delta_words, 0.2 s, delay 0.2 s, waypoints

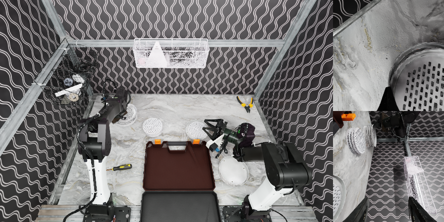R 198 704 489, -86 1 50, 0 -100 2, 61. L -305 800 612, -43 84 33, 65 3 76, 1. Camera 879, 0 77 64, 100 0 0

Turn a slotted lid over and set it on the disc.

R down 1 tipaway 0 open 1 L up 38 away 2 tipaway 1 close 1
